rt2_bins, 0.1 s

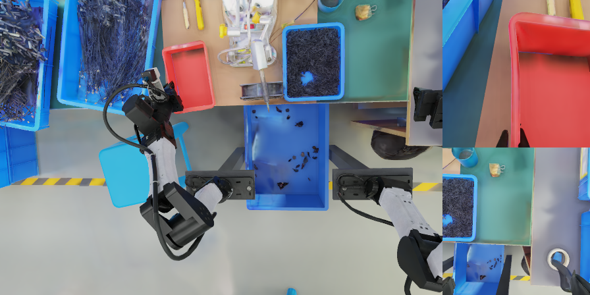R 270 -270 323, 47 0 -88, 2 -100 1, 92. L 328 369 56, 68 -5 -73, 11 -98 17, 6. Camera 257 61 1032, -12 16 -98, -4 -99 -16

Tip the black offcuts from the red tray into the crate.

0 128 128 128 128 128 128 0 128 128 128 128 128 128 255
